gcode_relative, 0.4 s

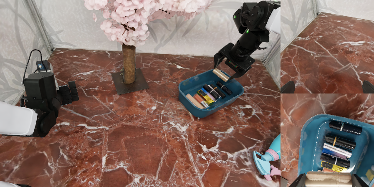R 481 -241 128, 22 7 -97, -69 -69 -21, 62. L 378 365 91, 85 33 -41, 36 -93 -1, 96. Camera -29 45 541, 67 3 -74, 7 -100 2

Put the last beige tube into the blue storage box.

T1 G91 G1 X3.6 Y-13.7 Z-51.1 A0.3 B2.9 C-4.9 S21.1
